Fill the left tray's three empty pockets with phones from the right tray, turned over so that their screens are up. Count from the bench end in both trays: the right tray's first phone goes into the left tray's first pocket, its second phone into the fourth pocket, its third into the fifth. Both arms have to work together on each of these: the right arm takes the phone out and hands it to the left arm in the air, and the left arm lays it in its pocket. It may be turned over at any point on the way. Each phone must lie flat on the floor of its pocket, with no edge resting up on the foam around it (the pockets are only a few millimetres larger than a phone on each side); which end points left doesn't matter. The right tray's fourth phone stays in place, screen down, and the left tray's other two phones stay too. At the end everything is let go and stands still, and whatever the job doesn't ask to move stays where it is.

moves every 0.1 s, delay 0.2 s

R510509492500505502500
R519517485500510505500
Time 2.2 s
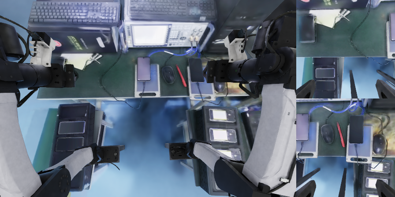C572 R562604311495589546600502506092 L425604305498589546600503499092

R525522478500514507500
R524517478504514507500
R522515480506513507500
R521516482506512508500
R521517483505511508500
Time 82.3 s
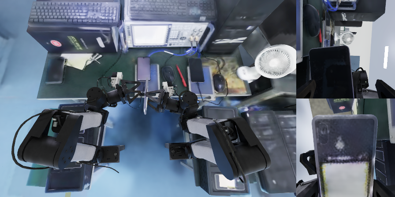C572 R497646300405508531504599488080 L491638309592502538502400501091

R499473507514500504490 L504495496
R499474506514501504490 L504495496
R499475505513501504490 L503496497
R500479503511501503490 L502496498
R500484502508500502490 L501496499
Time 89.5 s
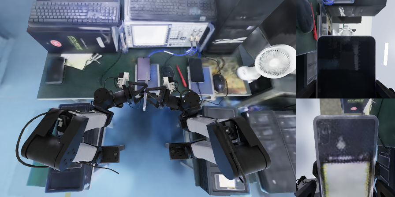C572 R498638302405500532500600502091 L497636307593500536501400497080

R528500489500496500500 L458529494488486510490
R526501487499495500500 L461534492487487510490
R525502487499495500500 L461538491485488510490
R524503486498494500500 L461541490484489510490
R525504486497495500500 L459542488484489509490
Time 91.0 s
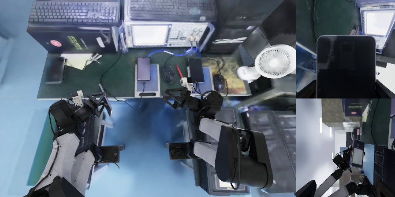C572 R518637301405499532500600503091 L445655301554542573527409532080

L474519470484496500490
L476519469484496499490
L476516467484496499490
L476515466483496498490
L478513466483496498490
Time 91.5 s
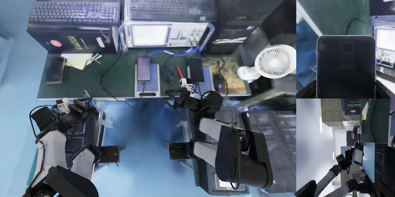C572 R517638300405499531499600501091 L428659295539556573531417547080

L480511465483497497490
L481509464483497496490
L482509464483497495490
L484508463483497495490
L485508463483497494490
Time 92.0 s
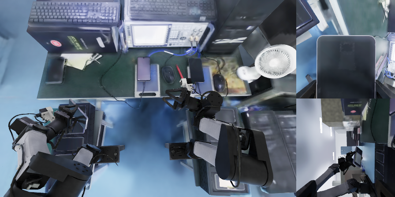C572 R518638300405499531499600501091 L410662285525571566533430563080

L486508463484497493490
L486510463484496493490
L488512462484496494490
L489513463484495494490
L490517463485495494490
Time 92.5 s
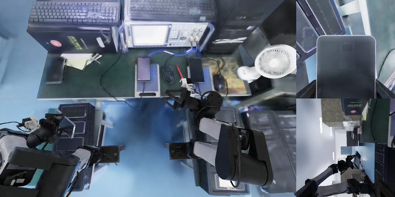C572 R518638300405499531499600501091 L395663272513583555533445577080

L491520462486494495490
L491523462487494495490
L490525463488494498490
L489528464488493499490
L489530465489493501490
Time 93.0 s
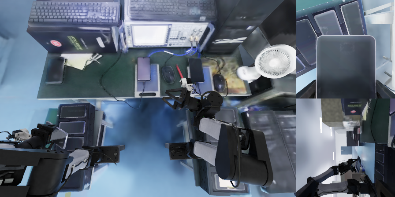C572 R518638300405499531499600501091 L385668259503591540528460588080

L493535464489493500490
L499541463490493499490
L503543464490492499490
L505543463490492500490
L505542463490492502490
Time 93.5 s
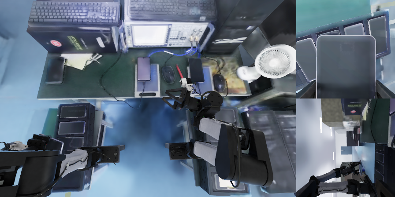C572 R518638300405499531499600501091 L376676245490596528522475594080

L505542463490493503490
L508541463490493503490
L509540462489493504490
L510539462489493504490
L510537461490494504490
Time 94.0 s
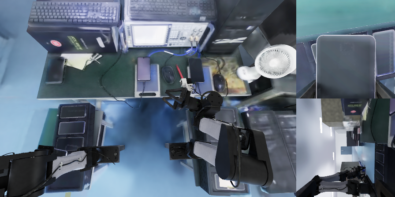C572 R518638300405499531499600501091 L374689231478596514513489599080

L509536460490495504490
L509534460490495505490
L509534461490496505490
L510534463491496504490
L509532466492496504490
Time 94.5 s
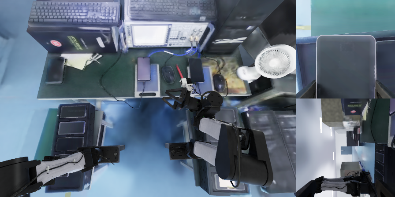C572 R518638300405499531499600501091 L374700215468595499504502600080

L509525477494498503490
L510522482495499501490
L511521486497500500490
L514522488498499498490
L514521490
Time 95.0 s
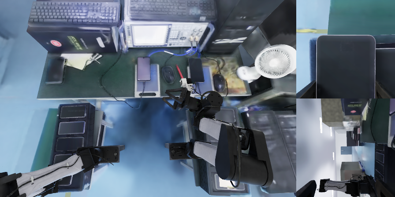C572 R518638300405499531499600501091 L373708202461591489499512599080

L511518493500499498490
L509516494
L509516496
L509515497501499498490
L510516498
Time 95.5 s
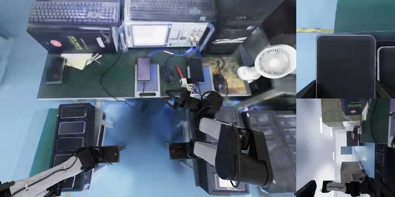C572 R518638300405499531499600501091 L375712197460590485498516599080

L510516499502499498490
L510515501503499498490
L509513503503500498490
L509511505504500497490
L510511507504500497490
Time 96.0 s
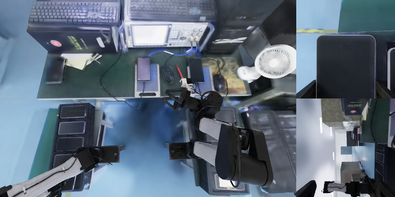C572 R518638300405499531499600501091 L375713194459589482497518598080

L510512508505500497490
L512512508505499497490
L511510508504499497490
L507506506503500498490
L505503505
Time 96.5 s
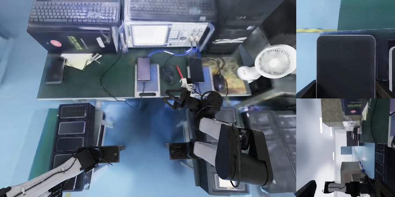C572 R518638300405499531499600501091 L376715194460590484497517599080

L504503504
L504503503
L504502503
L503501502
L502500501
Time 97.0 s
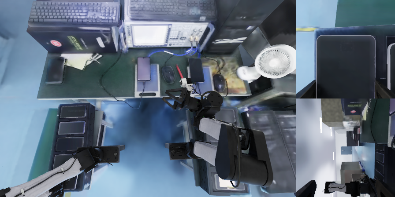C572 R518638300405499531499600501091 L376716195460591485498515599080

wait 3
L501503499
L501506498500499499490
L501506498
L500506500
L497505499
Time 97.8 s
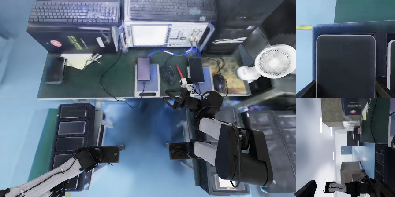C572 R518638300405499531499600501091 L378717196462591486497514599080

L496506500
L496505501
L496503501
L497502499
L497502499
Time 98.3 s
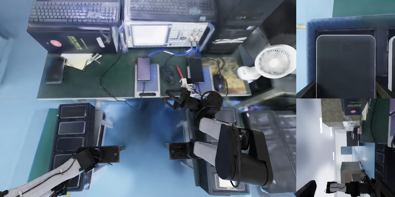C572 R518638300405499531499600501091 L378719196462591486497514599080

L497502499
L497502499
L497502499
L497501499
L497502499
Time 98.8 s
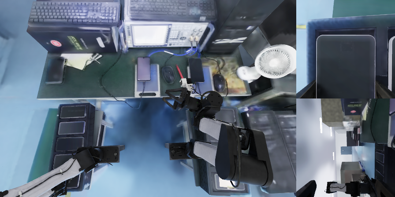C572 R518638300405499531499600501091 L378719196462591486497514599080

L497501499
L497501499
L497501499
L497501499
L497501499
L497502499499499500514
L497502499499499500512
L497502500499499500510
L496503503
L496503504
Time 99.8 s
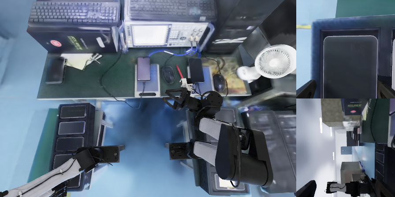C572 R518638300405499531499600501091 L379719195461591484496516599090

L497503504
L496493504
L496483504
L497461504
L498441503
L504454505502500498500
L511480510505500494500
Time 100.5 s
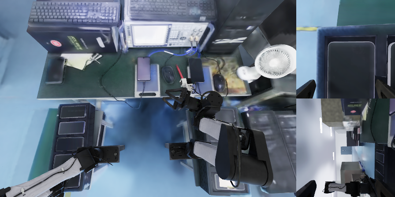C572 R518638300405499531499600501091 L376712194459589482496518598091

L521507517508500490500
L519511516508500491500
L512506511505500494500
L510505510504500495500
L508503508504500496500
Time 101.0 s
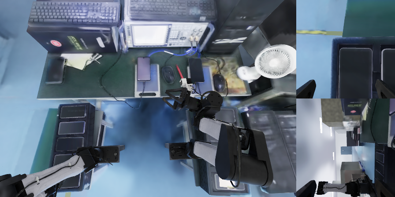C572 R518638300405499531499600501091 L375703194458589482495518598091

L505501506502500498500
L503500503
L500498501
L497497499
L496496498
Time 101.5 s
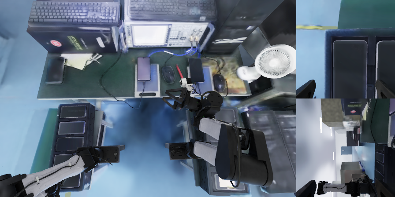C572 R518638300405499531499600501091 L378705196463592485496514599091

L497497498
L497497498
L498498498
L498499499
hold
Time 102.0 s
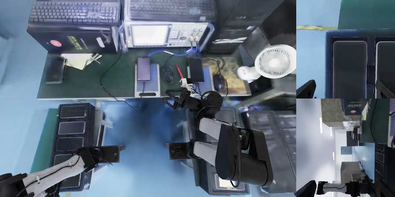C572 R518638300405499531499600501091 L378704196462591485496515599091

hold
hold
hold
hold
hold
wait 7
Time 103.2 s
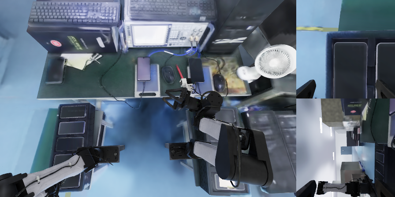C572 R518638300405499531499600501091 L377704196461591484496515599091

done
